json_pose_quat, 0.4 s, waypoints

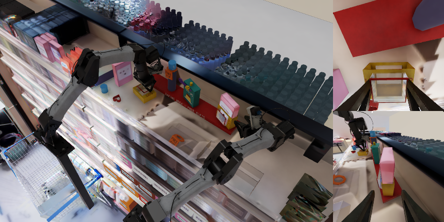R 580 -315 122, 35 90 -24, 93 -37 0, 57. L 517 199 58, 16 -3 -99, -22 -98 0, 65. Camera -190 -532 1023, 50 42 -75, 64 -77 0
{"right": {"position": [0.580, -0.315, 0.122], "rotation": [0.347, -0.651, -0.444, -0.509], "gripper": 0.057}, "left": {"position": [0.517, 0.199, 0.058], "rotation": [0.008, 0.991, -0.109, 0.080], "gripper": 0.065}}

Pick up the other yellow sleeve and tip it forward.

{"right": {"rotation": [0.347, -0.650, -0.444, -0.510]}, "left": {"position": [0.521, 0.198, 0.065], "rotation": [0.008, 0.990, -0.109, 0.090], "gripper": 0.023}}
